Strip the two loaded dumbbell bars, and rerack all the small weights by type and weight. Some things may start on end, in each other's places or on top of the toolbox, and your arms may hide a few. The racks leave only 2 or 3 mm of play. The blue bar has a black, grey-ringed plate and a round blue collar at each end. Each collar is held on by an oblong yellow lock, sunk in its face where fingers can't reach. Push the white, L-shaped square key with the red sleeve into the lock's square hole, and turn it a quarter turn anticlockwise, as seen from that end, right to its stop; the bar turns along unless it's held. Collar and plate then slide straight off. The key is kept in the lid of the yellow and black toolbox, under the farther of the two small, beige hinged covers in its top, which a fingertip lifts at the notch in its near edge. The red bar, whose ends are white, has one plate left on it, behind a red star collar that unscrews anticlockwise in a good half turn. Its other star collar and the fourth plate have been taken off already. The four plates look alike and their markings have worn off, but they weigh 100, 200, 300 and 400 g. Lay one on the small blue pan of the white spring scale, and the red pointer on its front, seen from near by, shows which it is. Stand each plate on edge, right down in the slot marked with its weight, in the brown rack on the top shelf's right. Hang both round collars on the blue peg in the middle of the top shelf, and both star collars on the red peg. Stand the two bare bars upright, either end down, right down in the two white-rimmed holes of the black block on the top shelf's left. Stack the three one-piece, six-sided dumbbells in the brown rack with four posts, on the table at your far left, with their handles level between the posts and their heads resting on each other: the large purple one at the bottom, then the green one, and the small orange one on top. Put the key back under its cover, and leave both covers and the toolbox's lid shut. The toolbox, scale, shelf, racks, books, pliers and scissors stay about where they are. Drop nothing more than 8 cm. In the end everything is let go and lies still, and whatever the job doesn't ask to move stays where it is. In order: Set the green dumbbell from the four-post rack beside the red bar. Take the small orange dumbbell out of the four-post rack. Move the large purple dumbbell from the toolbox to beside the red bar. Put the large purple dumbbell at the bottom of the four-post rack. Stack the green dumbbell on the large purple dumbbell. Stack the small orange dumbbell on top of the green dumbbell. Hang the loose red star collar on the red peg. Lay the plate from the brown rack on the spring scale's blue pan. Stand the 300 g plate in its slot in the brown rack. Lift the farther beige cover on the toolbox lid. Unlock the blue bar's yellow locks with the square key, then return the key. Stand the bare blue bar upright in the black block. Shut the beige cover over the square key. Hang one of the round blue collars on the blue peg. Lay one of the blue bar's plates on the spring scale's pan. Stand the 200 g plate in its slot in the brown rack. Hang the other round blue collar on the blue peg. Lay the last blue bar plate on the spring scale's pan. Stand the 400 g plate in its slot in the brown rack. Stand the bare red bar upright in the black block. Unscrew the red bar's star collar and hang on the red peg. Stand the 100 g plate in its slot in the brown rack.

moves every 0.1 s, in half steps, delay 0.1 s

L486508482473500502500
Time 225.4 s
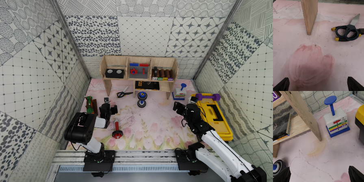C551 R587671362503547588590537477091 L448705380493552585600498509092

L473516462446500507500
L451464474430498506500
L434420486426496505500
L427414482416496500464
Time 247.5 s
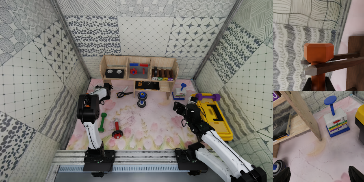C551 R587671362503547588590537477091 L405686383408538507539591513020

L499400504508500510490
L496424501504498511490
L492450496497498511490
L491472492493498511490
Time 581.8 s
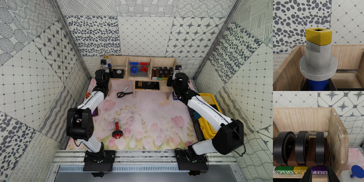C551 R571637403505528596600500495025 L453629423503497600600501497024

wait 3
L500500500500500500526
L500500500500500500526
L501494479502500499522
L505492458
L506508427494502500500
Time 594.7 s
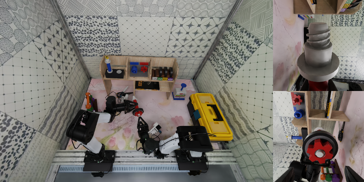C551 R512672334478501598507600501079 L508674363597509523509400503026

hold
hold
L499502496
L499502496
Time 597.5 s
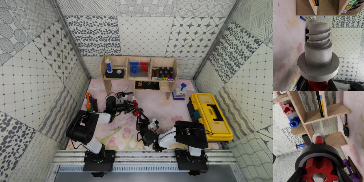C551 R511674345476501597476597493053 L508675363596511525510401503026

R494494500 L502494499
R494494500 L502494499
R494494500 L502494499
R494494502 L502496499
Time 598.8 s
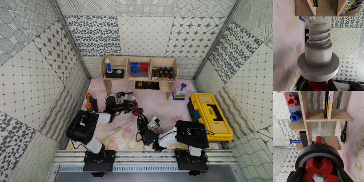C551 R511673345476501597506600501053 L508674363596510525510400503026

R499502492540500346490 L503500497
R501504491543500341490 L503500497
R501506491544500337490
R503506491544500337490
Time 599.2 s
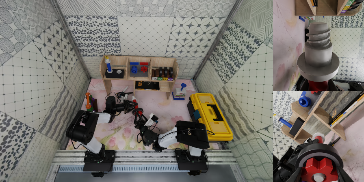C551 R511673345476499597568571518053 L508674363596510525509400502026

R506508492544500337490
R508510491543500335490
R510512491543502335490
R512512492543502335490
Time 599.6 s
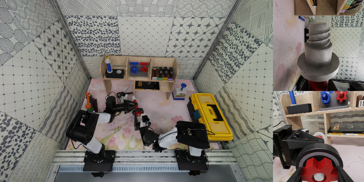C551 R510672344474498596596501526053 L508674363596510524509400502026

R514514491543502335490
R516514493544504337490
R518512492544504337490
R519510494544504338490
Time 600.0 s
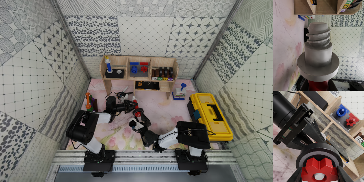C551 R510673343471499596567429520053 L508674363597510524509400502026

R521508493544506343490 L496502501
R521506493543506349490 L497502503
R521504493534506379490 L497504503
R522504495526506412490 L497504503
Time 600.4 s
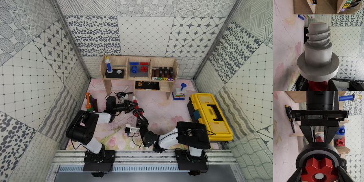C551 R510673342470501595493400499053 L509674362597509523509400502026

R516506499518506439490 L497504503
R514506504513508456490 L497504503
R513504496508506472490 L497504503
R513504489506506485490 L497504503
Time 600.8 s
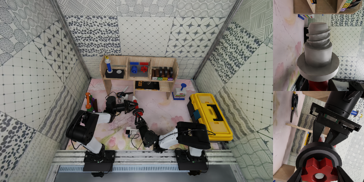C551 R510674342470502595468405492053 L509674362597509523509400502026

R515504482502506493490 L497504503
R518504477501506497490 L497504505
R517504482500506500490 L497504505
R517504486 L498504507
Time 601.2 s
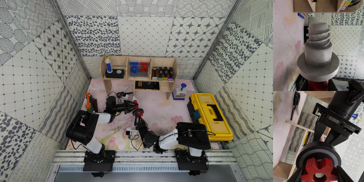C551 R510674341470502596463407490053 L509674362597509522509400503026

R516504491 L498504507
R516504491 L498504507
R516504491 L498502507
R515502493 L499502503
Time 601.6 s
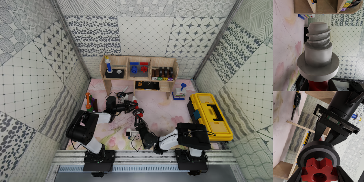C551 R510674340470502595463408490053 L509674362597510523509400503026

R515496499501506504490
R511494503502506506490
R507494502
R503498501
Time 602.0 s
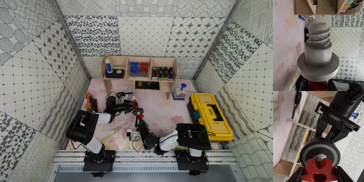C551 R512674339472501596463408491053 L508674363597510524509400503026

hold
R498504501
R498506501
R498506501
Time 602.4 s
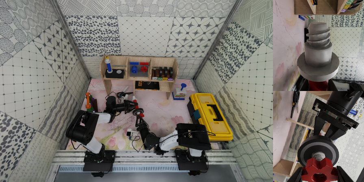C551 R512673339472501596465407490053 L508674363597510524509400503026

R498506501
R498506501
R498506501
R498506501
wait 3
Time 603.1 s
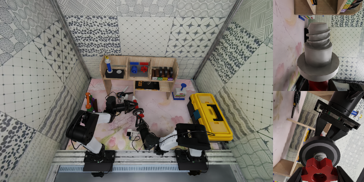C551 R512674339472501596464407491053 L508674363597510524509400503026

hold
R508500485
R517500469498504501490
R519492435496492499490
R517478410494482502490
R515442396488466514490
R512416393481454525490
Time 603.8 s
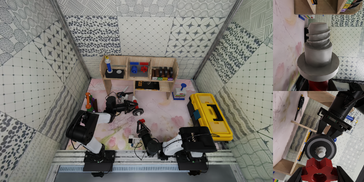C551 R514673326462504592463408488053 L508674363597510524509400503026

R513398437476464535490
R508400479475476540490
R500434546475500533490
R492454593474516531490
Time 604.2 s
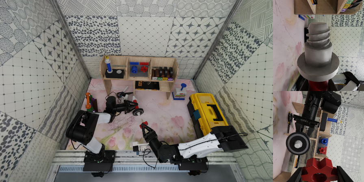C551 R516656319450503586484401494053 L508674362597510524509400503026

R493470633474530531490
R492476644475532533490
R491480648478530535490
R494474649479530538490
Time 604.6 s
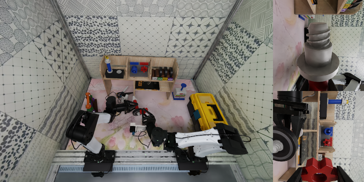C551 R517651344470507595500400508053 L508674362597510524509400503026

R496468649482528542490
R494464649483526544490
R496466651483522544490
R498470650483522544490
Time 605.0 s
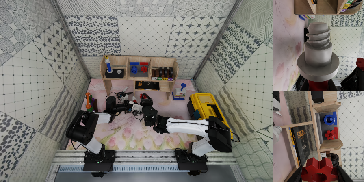C551 R518648368486511598517402513053 L508674362597510524509400503026

R498468650485520545490
R498468648487518544490
R501468639493514538490
R506464628499512530490
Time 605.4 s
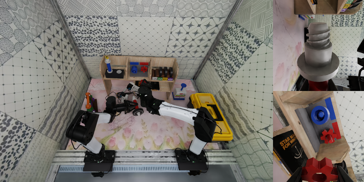C551 R518643394498515599538409514053 L508674362597510524509400503026

R508472588500506521490
R505474553502500514490
R500480521501498510490
R491478505503496510490
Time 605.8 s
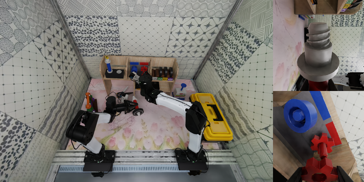C551 R522641409503516599546412512053 L508674362597510524509400503026

R492478502503496510490
R495480504502498508490
R494480502502498508490
R497480503502498508490
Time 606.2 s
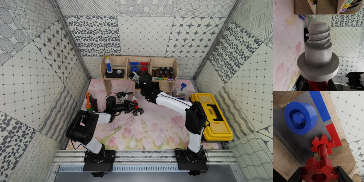C551 R521641410503516599546412513053 L508674362597510524509400503026

R497482503502498508490
R498488501502500506490
R501494502
hold
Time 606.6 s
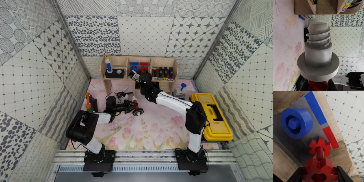C551 R520639410501515599549414512053 L508674362597510524509400503026

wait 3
R501500502
R499500504
R498500507
R497500511
